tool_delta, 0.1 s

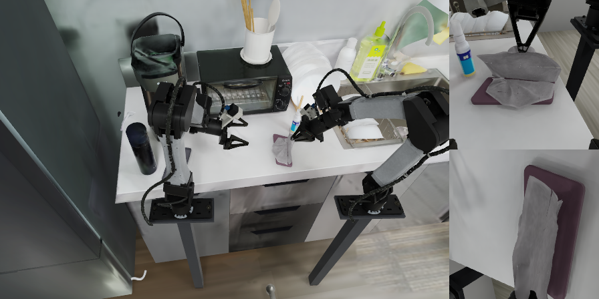R 253 812 730, -61 78 14, 78 62 -3, 8. L 71 790 735, 96 26 -3, -3 -1 -100, 93. Camera 902, 0 77 64, 100 0 0

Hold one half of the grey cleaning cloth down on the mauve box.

R500500500500500500496 L500500500500500500501
